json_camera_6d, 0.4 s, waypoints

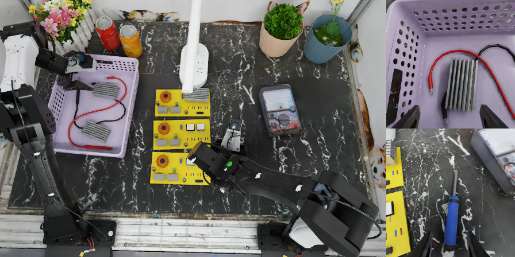R 115 45 887, 21 -41 89, 97 23 -12, 41. L -330 -163 929, 62 25 74, -7 96 -26, 67. Camera 895, 2 -35 -94
{"right": {"position": [0.115, 0.045, 0.887], "rotation": [0.154, -0.883, -0.443, 0.966, 0.228, -0.119], "gripper": 0.041}, "left": {"position": [-0.330, -0.163, 0.929], "rotation": [0.779, -0.112, -0.616, -0.070, 0.962, -0.264], "gripper": 0.067}}

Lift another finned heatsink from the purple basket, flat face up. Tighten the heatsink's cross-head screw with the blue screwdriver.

{"right": {"position": [0.119, 0.044, 0.887], "rotation": [0.208, -0.848, -0.488, 0.951, 0.291, -0.101], "gripper": 0.040}, "left": {"position": [-0.333, -0.151, 0.932], "rotation": [0.768, -0.164, -0.620, -0.061, 0.944, -0.325], "gripper": 0.068}}
